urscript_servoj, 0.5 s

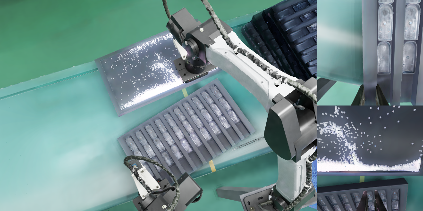R joints 18 122 102 -66 0 11, 404 -123 78, 5 1 -100, 11 -99 -1, 12. L joints -65 80 36 -43 -19 -79, 137 87 27, 32 9 -94, 25 -97 -1, 18. Camera 143 60 860, 25 -8 -96, -31 -95 0
servoj([0.3063, 2.1350, 1.7750, -1.1596, 0.0033, 0.1949]) # right
rq_move(222) # right
servoj([-1.1413, 1.4005, 0.6307, -0.7448, -0.3392, -1.3842]) # left
rq_move(206) # left

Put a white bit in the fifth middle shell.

servoj([0.1179, 2.4420, 2.1454, -1.2458, 0.0077, 0.0163]) # right
rq_move(219) # right
rq_move(213) # left
